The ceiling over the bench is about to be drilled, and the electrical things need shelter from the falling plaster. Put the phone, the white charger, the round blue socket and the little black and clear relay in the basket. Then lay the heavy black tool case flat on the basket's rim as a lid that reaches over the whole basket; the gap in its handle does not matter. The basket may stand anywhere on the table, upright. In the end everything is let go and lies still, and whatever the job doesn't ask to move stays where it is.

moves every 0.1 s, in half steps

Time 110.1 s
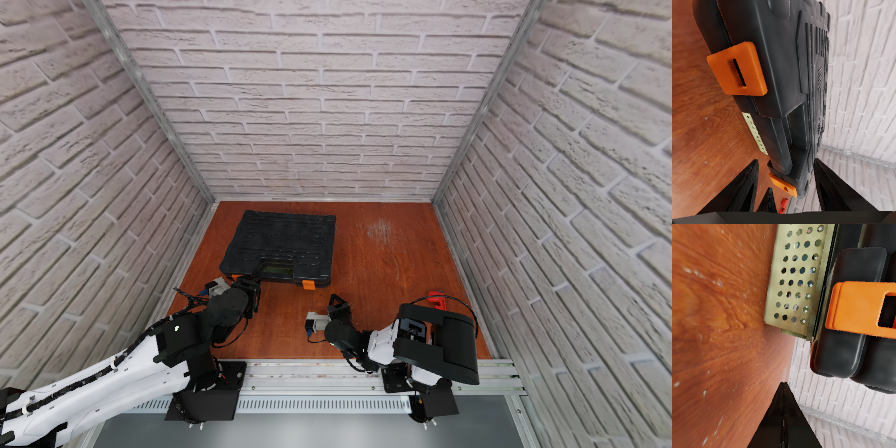C552 R499685321472531591485405528000 L443659323516551584521415548055

L497496503
L499496501
hold
hold
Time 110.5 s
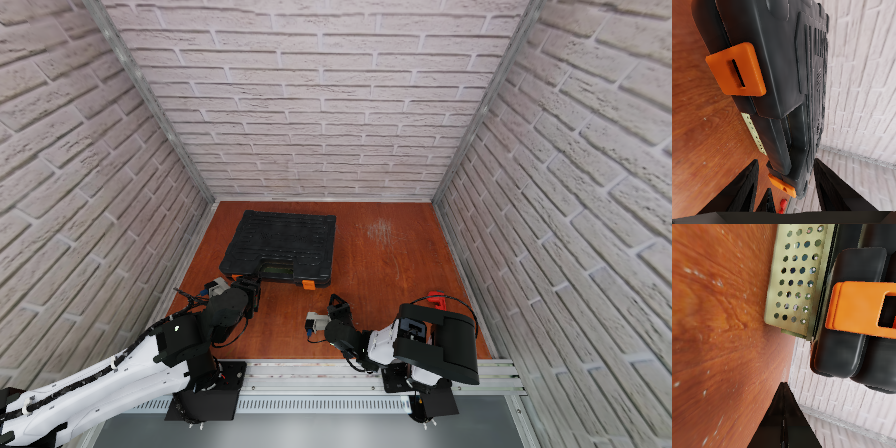C552 R499685321472531591485405528000 L443658323516551585520414547055

hold
hold
hold
hold
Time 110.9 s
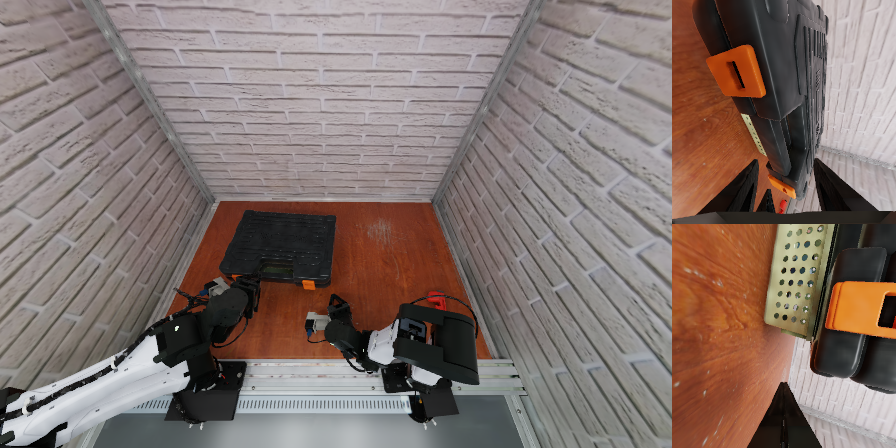C552 R499685321472531591485405528000 L443658323516550585520414547055

hold
hold
hold
hold
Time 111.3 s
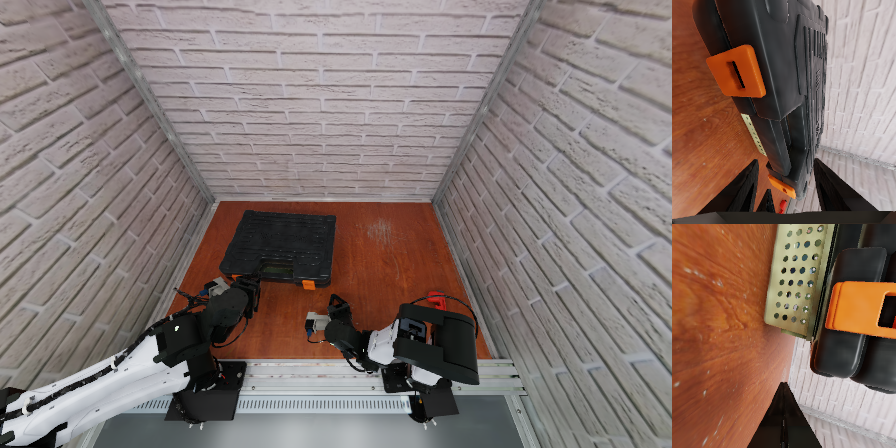C552 R499685321472531591485405528000 L443658323516550585520414547055

done
